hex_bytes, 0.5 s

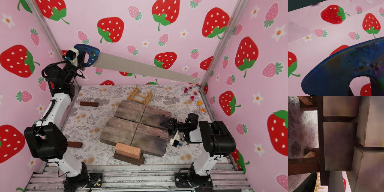R 106 722 378, -100 -2 2, 1 -100 -3, 68. L -323 351 621, 40 -42 81, 85 50 -17, 27. Camera 871, 0 75 66, 100 0 0

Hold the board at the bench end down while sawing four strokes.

8218446518095AD7F9773800800800800800800FFF
